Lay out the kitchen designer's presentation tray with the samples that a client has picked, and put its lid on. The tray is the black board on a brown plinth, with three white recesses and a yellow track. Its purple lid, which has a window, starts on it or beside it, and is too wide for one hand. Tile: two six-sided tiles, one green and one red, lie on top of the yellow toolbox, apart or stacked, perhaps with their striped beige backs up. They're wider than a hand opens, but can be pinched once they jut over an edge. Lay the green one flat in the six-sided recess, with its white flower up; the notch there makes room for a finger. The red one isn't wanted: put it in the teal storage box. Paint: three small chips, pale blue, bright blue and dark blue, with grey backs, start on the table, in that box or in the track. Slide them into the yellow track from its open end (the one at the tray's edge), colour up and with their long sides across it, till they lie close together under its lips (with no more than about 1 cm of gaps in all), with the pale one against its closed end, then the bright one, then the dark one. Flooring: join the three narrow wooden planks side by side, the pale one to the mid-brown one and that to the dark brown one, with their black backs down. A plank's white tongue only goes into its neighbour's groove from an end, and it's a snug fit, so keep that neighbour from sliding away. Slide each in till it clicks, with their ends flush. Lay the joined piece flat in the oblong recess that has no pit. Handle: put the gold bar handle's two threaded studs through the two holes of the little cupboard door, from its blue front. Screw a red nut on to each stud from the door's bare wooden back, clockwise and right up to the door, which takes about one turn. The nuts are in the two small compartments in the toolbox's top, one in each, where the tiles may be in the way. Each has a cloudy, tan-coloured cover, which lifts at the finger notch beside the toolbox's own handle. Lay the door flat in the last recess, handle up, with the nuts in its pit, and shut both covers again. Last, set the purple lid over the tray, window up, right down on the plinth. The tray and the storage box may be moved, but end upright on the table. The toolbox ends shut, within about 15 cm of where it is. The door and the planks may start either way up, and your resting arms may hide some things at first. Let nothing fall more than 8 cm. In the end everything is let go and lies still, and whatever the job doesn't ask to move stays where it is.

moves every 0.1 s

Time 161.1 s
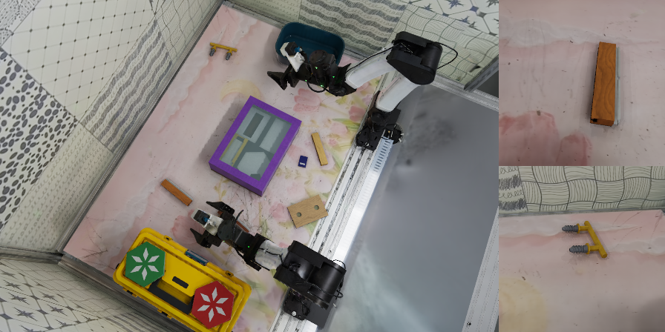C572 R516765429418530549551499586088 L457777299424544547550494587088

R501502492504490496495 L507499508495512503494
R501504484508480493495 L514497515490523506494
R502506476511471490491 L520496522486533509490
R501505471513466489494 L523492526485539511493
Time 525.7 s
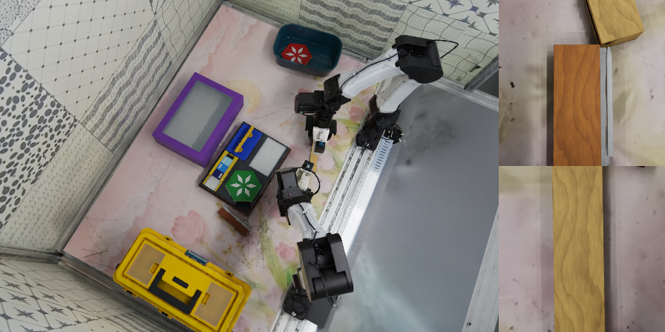C572 R554794367495591459401502515023 L535793327522587545590500456029

R496499501
R496500501
R496499500
R496499500
R496499500
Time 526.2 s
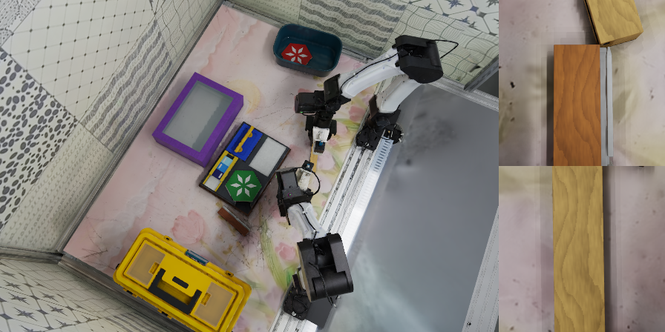C572 R554794367495591459401502516023 L535793327522587545590500456029

R496500500
R497500500
R498500500
hold
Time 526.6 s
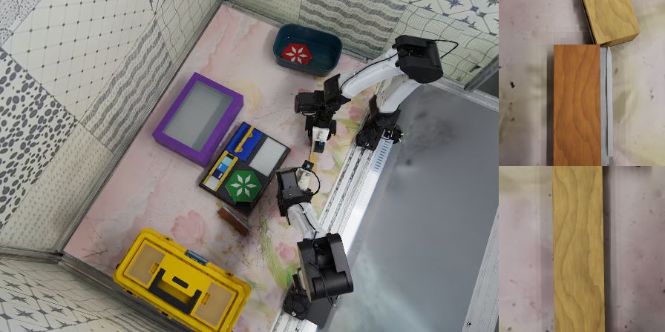C572 R554794367495591460401502517023 L535793327522587545590500456029

hold
hold
hold
hold
R500500500500498501490
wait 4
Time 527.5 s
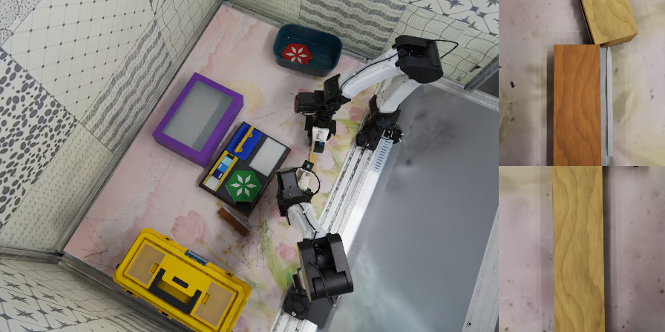C572 R553794367494591460401501516023 L535793327521587545590500456029

R501500500500497501490
R501500500500496501490
R501500500500497501490
hold
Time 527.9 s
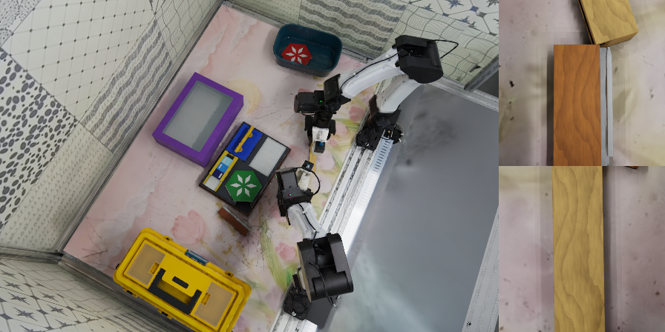C572 R553794367493591460401499513023 L535793326521587545590500456029

hold
hold
hold
hold
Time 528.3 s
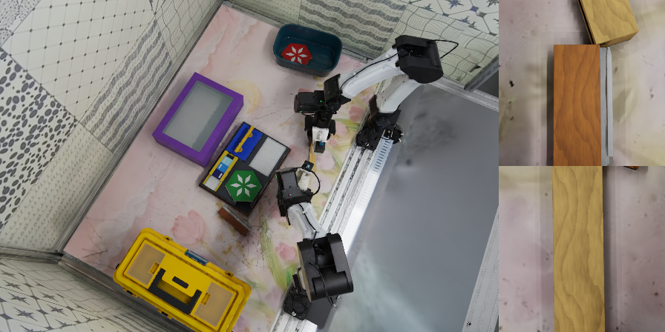C572 R553794367493591460401498513023 L535793327521587545590500456029

hold
hold
hold
R502500500
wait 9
R501500499500499500490
hold
hold
hold
hold
hold
R500500500500498500490
hold
hold
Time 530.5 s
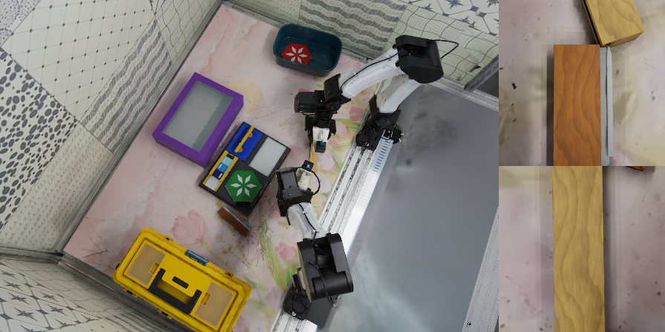C572 R553794367493591460401498511023 L535793327521587545590501456029

hold
hold
hold
hold
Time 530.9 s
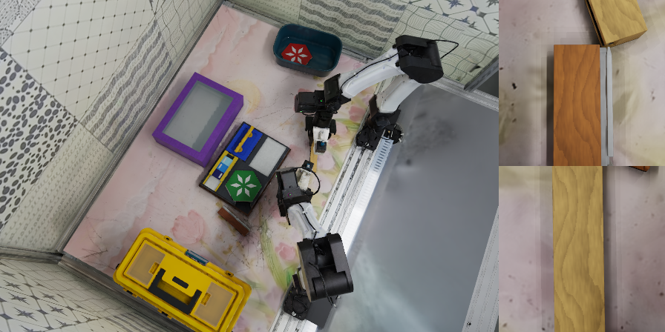C572 R553794367494591460401498511023 L535793327521587545590501456029

R499500500500502499490
R499500500500503499490
R498500500500504499490
R498500500500505498490
R498500500500505499490
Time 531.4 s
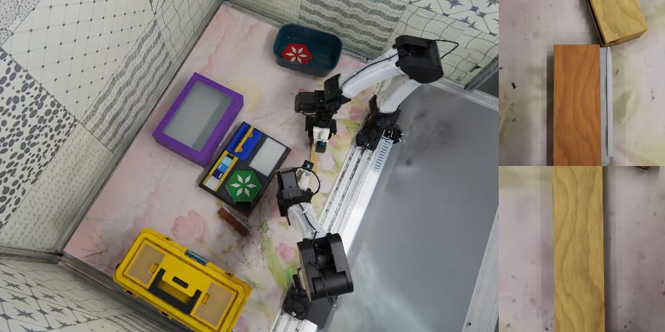C572 R554794367495591460401500512023 L535793327521587545590501456029

R497500500500504499490
R496500501500503500490
R496500501
R496500500
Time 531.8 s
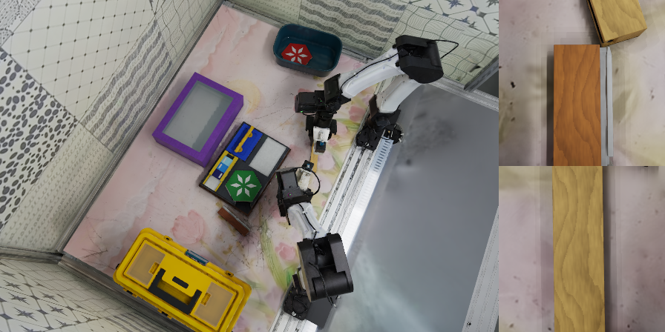C572 R554794367495591460401501514023 L535793327521587545590500456029

R496500500
R495500500
R495499501
R495499501
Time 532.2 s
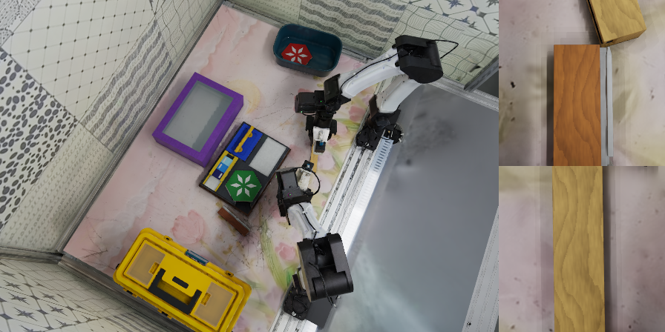C572 R554794367495591459401502515023 L535793327521587545590500456029

R496499501
R496499501
R497500501
R497500501
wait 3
R501498503
R502497507
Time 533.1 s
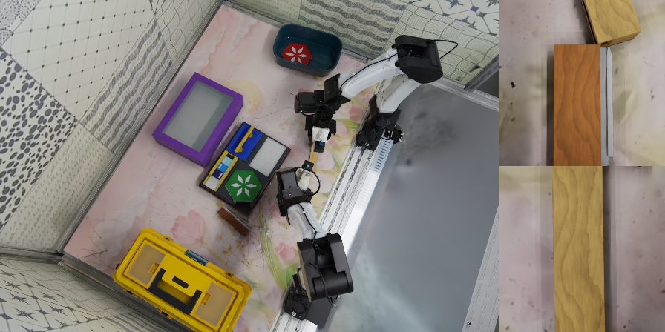C572 R553794367495591460401501516023 L535793327521587545590500456029

R503495508502499500490
R504492509503498501490
R506493505503497501490
R506494503502497500490
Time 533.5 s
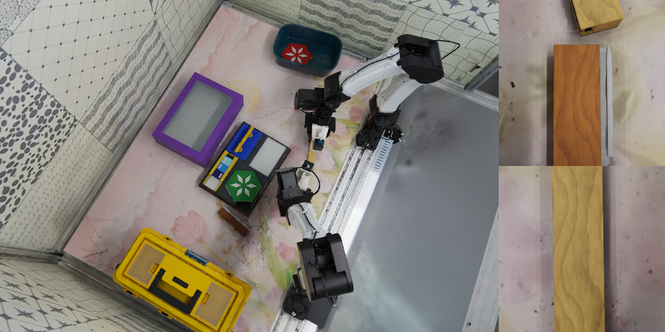C572 R553793370493593463401499516023 L535793327521587545590500456029

R506495500
R506496499
R506496498
R506497498498498499490
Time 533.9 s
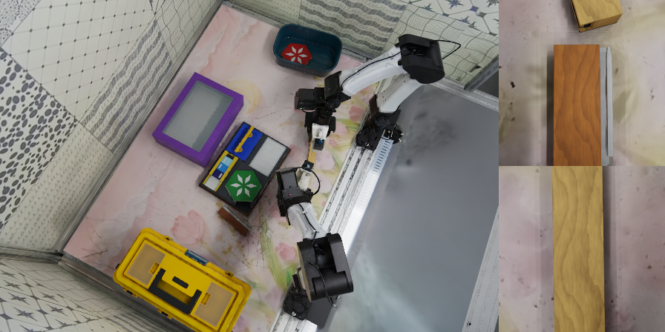C572 R553793371493593464401499516023 L535793327521587545590500456029

R506497498
R504497497
R502497497
R501498497
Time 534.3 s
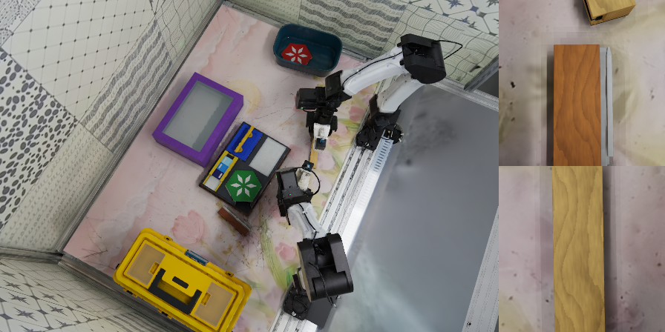C572 R554792371494593464401500515023 L535793327521587545590500456029

R500499497
R500500497
R500500498
hold
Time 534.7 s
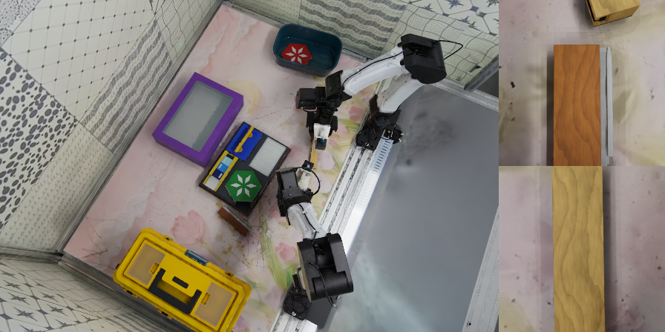C572 R554792370495593463401500514023 L535793327521587545590500456029

hold
hold
hold
R499503500
R499504500
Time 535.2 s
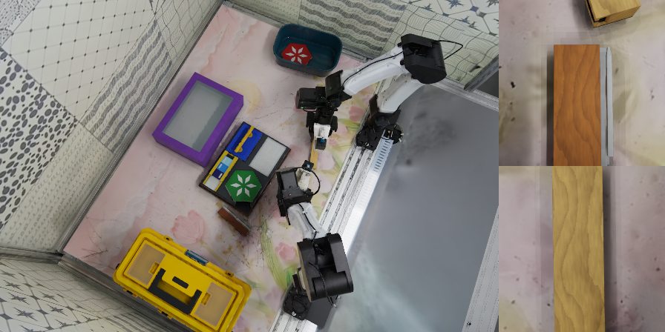C572 R554792370494592462401500514023 L535793327521587545590500456029

R499506500
R500508500500500498490
R501509500
R502510500500500496490
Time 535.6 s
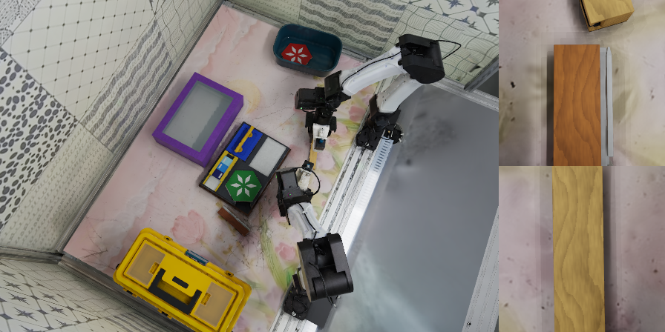C572 R553793370494592462401499514023 L535793327521587545590500456029

R502508500
R502506500
R501505501
R501505501
R502505501
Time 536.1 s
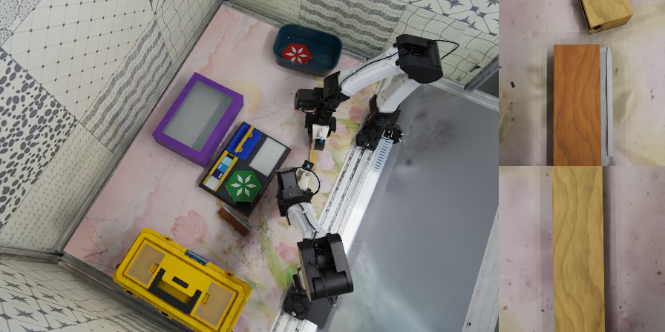C572 R553794370495592462401501515023 L535793327521587545590500456029

R502504501
R502504501
R502503502
R502503502
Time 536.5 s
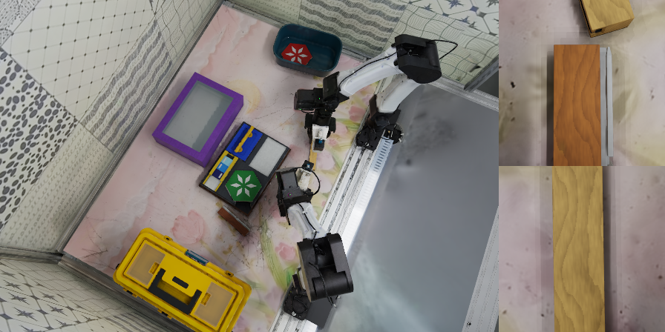C572 R553794369495592460401501515023 L535793327521587545590500456029

R500500500500500500490
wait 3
R499500498500499501490
R499500496500498501490
R498500495500497502490
R497500494500497502490
R497500495500497502490
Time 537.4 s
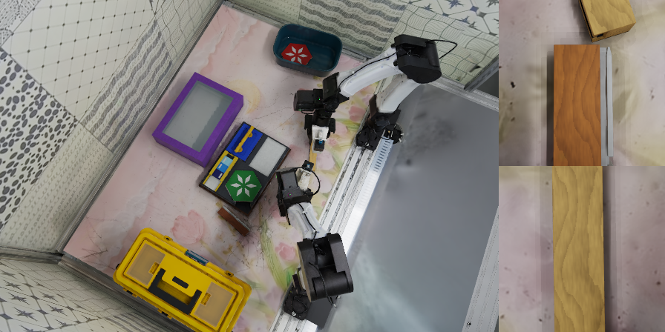C572 R553794368495592460401500513023 L535793327521587545590500456029

R498500496
R499500498
R499500498
hold
R499500498
hold
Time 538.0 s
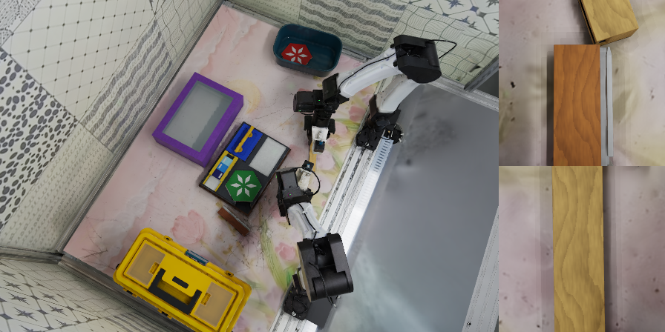C572 R552794368495591460401499512023 L535793327521587545590500456029

hold
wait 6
R500500500500499500490
R500500500500498501490
hold
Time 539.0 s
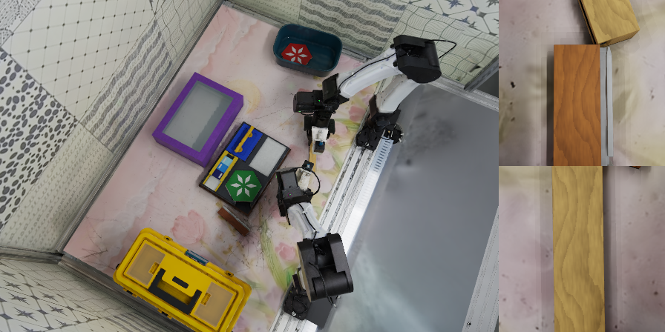C572 R552794368494591460401499511023 L535793327521587545590500456029

hold
hold
hold
hold
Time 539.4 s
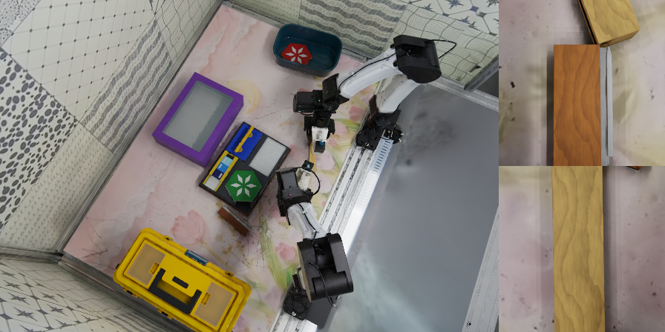C572 R552794368494591460401498510023 L535793327521587545590500456029

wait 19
R500500499500499501490
R498500497500498501490
R497500495500497502490
R495500494500497503490
R495500495500497503490
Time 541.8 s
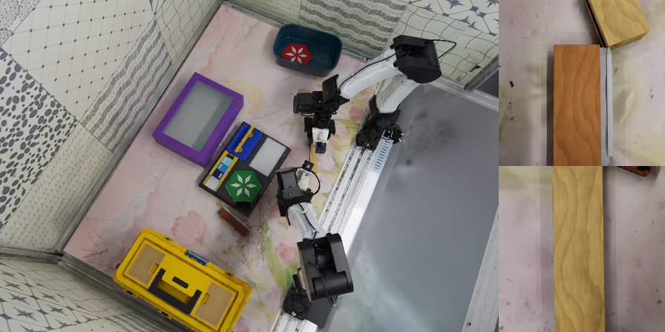C572 R553794367495591460400498508023 L535793326522587545590500456029

R494500497500499503490
R494500497500499503490
R494500498500499503490
R500500500500500500490
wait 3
R500500500500501499490
R500500500500503499490
R500500500500504498490
R500500500500505498490
R499500500500504498490
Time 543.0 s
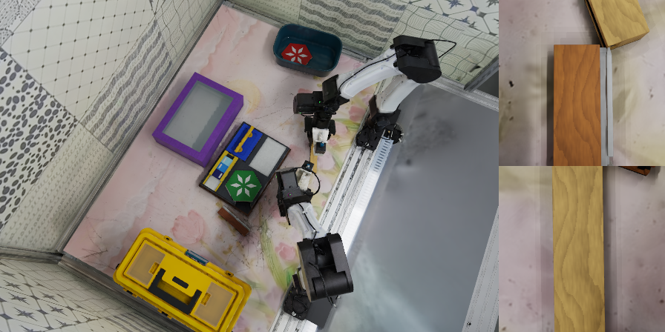C572 R553794367496591460400499509023 L535793326522587545590500456029

R499500500500504499490
hold
R498500500
R497500501
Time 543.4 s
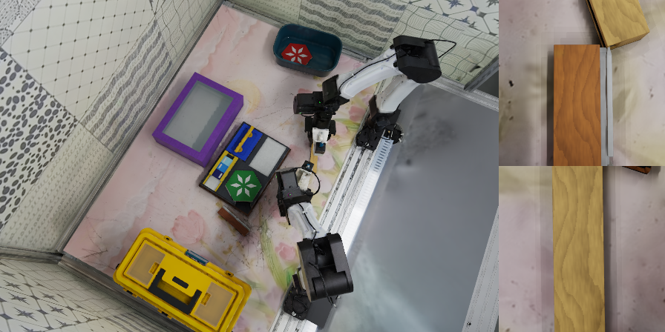C572 R553794367496591460401501511023 L535793326522587545590500456029

R497500501
R497500501
R497500501
R497500501
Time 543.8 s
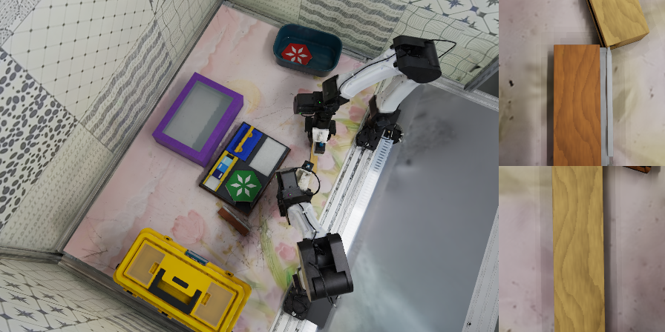C572 R553794367496591460401501512023 L535793326521587545590500456029

R498500501
R498499501
R498499502
R498499502
R499499502
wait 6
R499499501500501500490
R500499500500502499490
R500499500499503499490
R500499499499505498490
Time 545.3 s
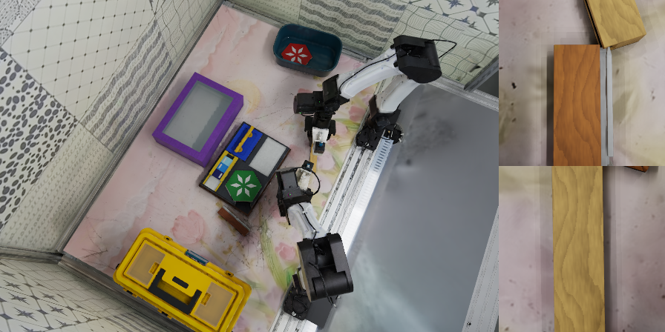C572 R553794367496591460401501513023 L535793327521587545590501456029

R500499499499504498490
R500499499499503498490
hold
hold
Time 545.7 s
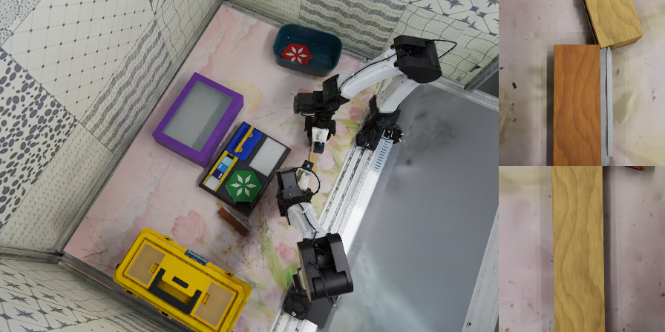C572 R553794367496591460401502515023 L535793327521587545590501456029

R498499497499501500490
R496499496499500501490
R495500494499499502490
R494500493499498503490
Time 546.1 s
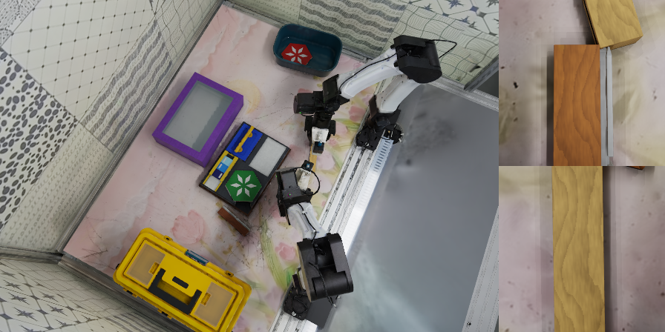C572 R553794367496591460401502516023 L535793327521587545590501457029

R494500494499498503490
R495500495
R496500496
R496500496
R496500496
R496500496
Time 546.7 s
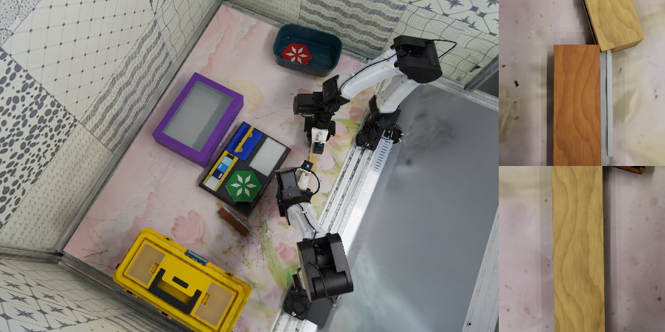C572 R553794366495592460401501515023 L535793327521587545590501457029

R496500496
R497500496
R497500497
R498500498
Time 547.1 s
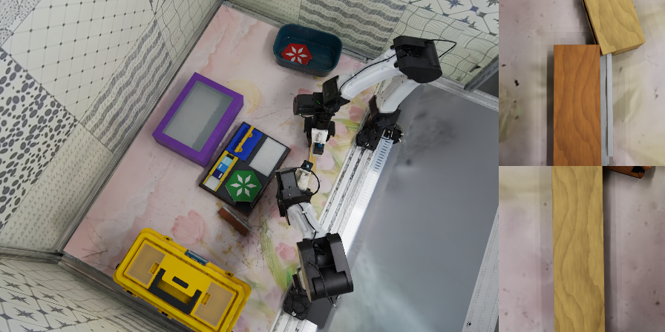C572 R552794366495591460401500514023 L535793327521587545590501457029

R498500498
R501500496499504501490
R504500495500509501490
R507499494500512501490
R508499494501514501490
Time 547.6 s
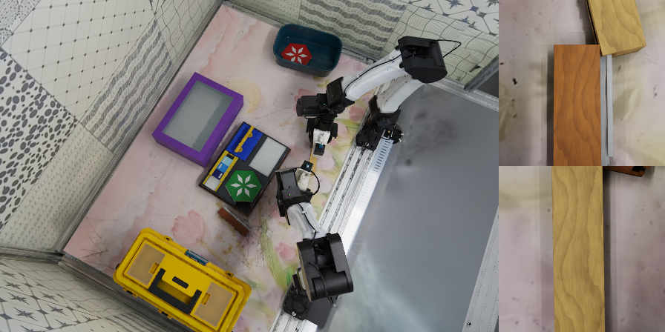C572 R554794365491591460403500522023 L535793326521587545590500457029

R507499494501514501490
R507500493500514501490
R505500491500514501490
R504500489499514501490
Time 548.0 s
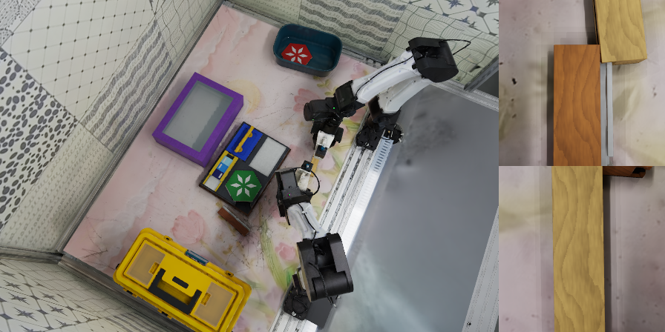C572 R557794362486591462406500535023 L535793326521587545590500457029

R499500487500510501490
R495499487500507501490
R495499492500504500490
R496499496
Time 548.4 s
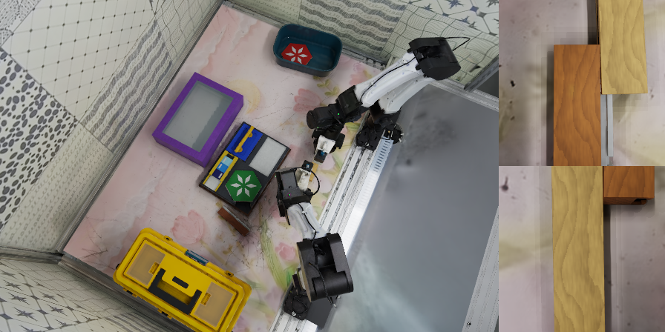C572 R557795358483591462409500540023 L535793327522587545590500457029

R497499500
R497499500
R497499500
R498499500
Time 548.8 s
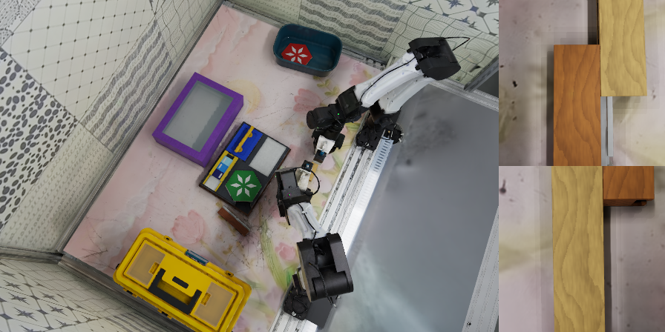C572 R557795358483591462409500541023 L535793327522587545590500457029

R497499500
R497499501
R498499501
R498499501
R498499501501500501507
R498499501
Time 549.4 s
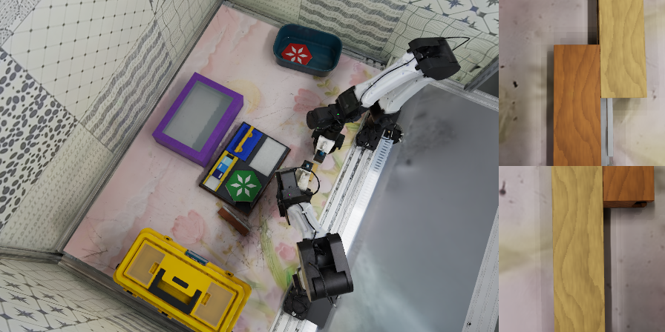C572 R557795358483591462409500542023 L535793327521587545590500457029

R498499501
R498499501
R498499501
R498499501501500501515 L500501499500500500514
R498499501501500501515
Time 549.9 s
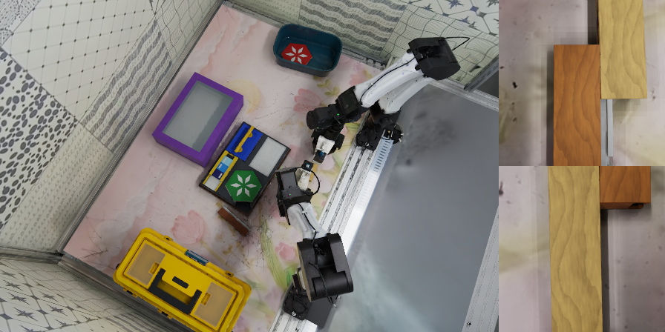C572 R556795358482591463409499542032 L535793327521586545590500457036

R499499501501500500510
L499501499499500500488
R502499499 L499501498499500500488
R502499499 L500501498499500500493
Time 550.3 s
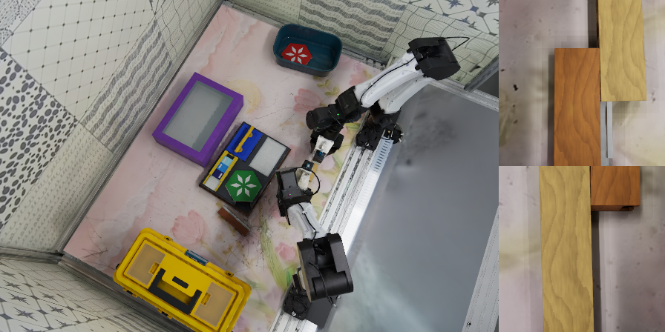C572 R556794358481591463409498542037 L535793327521586546590501456030

R503500500 L500501498
R503501500 L500501498
R503501500 L500501498
R503489500 L500501498499499500514
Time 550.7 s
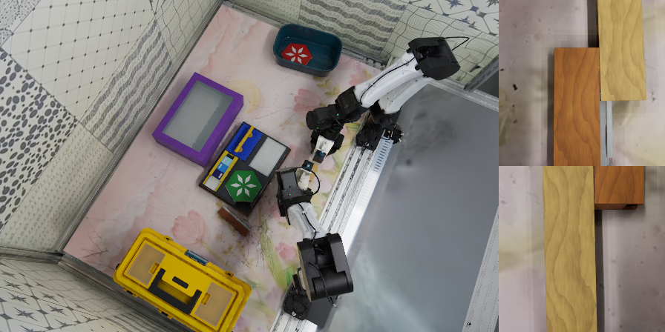C572 R556794358482591464409498542037 L535793327521586546590501456030

R502476500 L500501499499499500514
R502474508499501500500 L499489499499499500508
R505479516498501499500 L499476499
R512494527498501497500 L495473492504499499500
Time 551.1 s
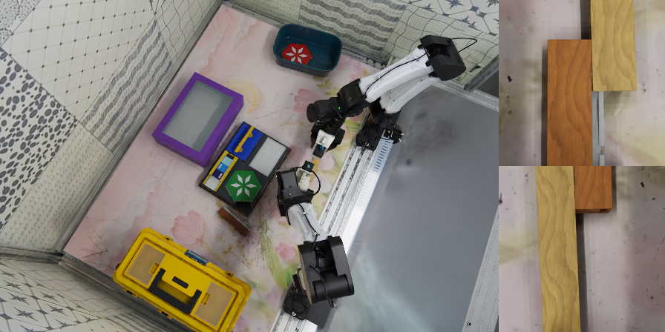C572 R555787361480591464410498545037 L535790326522587544590500456044

R516501531498499496500 L492475486510499497500
R513502519498496498482 L490489472513500494500
R512501506498494499482 L490502461514501492500
R510501496498493499490 L494503467514503492492
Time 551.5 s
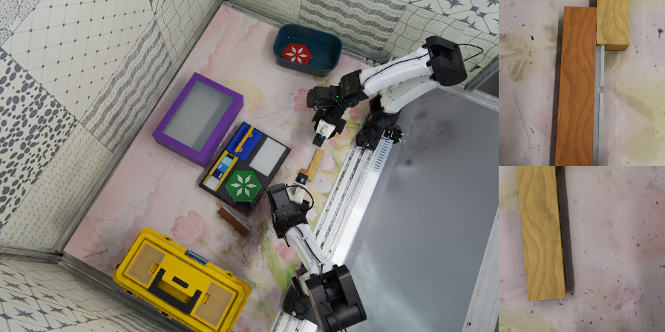C572 R557787369482592464411501546020 L531787315523581554592500461042

R508501496498495500500 L497498478516505493492
R506500496498497500500 L501493494513506496474
R505500497498497500500 L503493501510506498478
R505501497 L505494505507505499489
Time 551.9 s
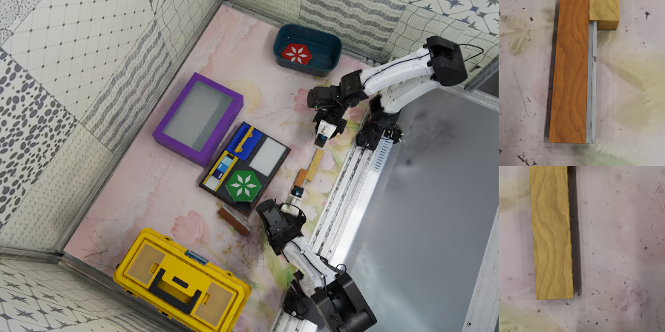C572 R558787368483591463410501544020 L530787311528574561591499459015

R504502498 L503495504505504500500
R503502499 L503497503503502500500
R502502500 L502498502503502500500
L501498501
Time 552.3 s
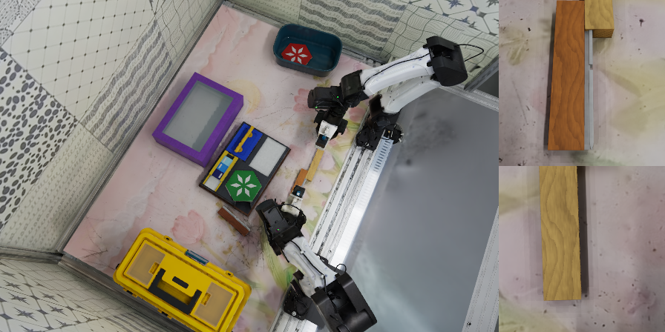C572 R558787368484591462410502543020 L530787312529573562591500458015

hold
hold
hold
hold
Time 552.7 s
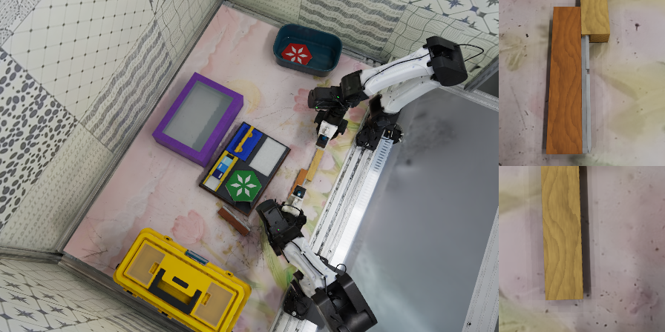C572 R559788368484591462409502542020 L531786312530572563590501456015

hold
R497507498500501501500 L500509501
R494515496 L500517502
R493518496 L500521502
R493518498 L498518503
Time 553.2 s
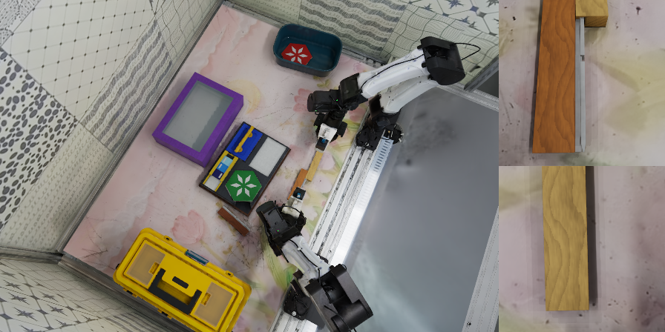C572 R559792367485591462409503542020 L531791311531573562590499456015

R492510499500502503500 L496508506
R492505500500501503500 L496502506
R493502500 L497500504
R495501500 L498501502
